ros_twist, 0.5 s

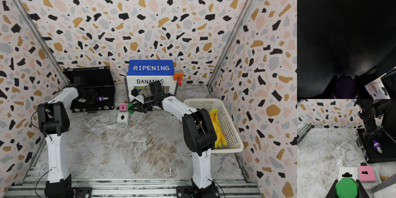R 401 30 172, -1 93 -37, 100 1 -1, 29. L 576 294 28, 42 -35 -84, 91 12 41, 29. Camera -60 -57 795, 64 -2 -77, -1 -100 1

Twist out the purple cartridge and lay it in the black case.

right_twist: {linear: {x: 0.005, y: 0.109, z: -0.032}, angular: {x: 0.00, y: 0.01, z: 0.00}}
right_gripper: {position: 0.000}
left_twist: {linear: {x: 0.000, y: 0.000, z: 0.006}, angular: {x: 0.00, y: 0.00, z: 0.00}}
left_gripper: {position: 0.046}
